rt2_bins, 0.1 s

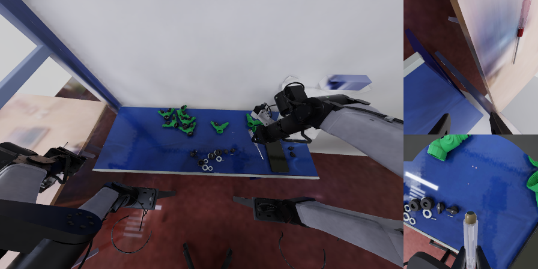R 262 -202 117, 8 29 -95, 37 -90 -24, 12. L 132 551 101, 39 47 -79, 29 75 60, 46. Camera 49 4 562, 44 5 -90, 8 -100 -2

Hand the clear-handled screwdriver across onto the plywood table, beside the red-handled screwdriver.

0 129 133 131 133 128 126 255 130 123 130 127 125 122 127
